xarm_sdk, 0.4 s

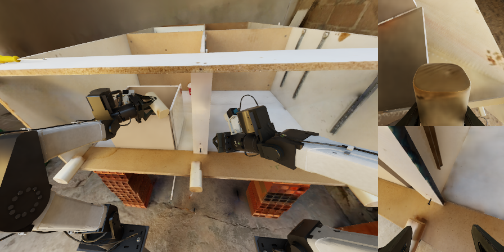R 299 -86 186, 67 41 -62, 38 -91 -18, 76. L 396 204 294, 72 -69 -6, -16 -24 96, 47. Camera -84 2 565, 77 9 -63, 9 -100 -4
right.set_servo_cartesian([298.7, -85.6, 185.6, -163.6, -49.9, 10.3])
right.set_gripper_position(696)
left.set_servo_cartesian([395.7, 203.9, 294.3, 93.4, -16.7, 44.9])
left.set_gripper_position(431)

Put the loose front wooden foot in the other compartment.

right.set_servo_cartesian([229.0, -0.9, 248.0, -153.3, -52.2, 8.5])
right.set_gripper_position(687)
left.set_servo_cartesian([308.3, 146.7, 267.7, 102.1, -5.8, 44.5])
left.set_gripper_position(1)
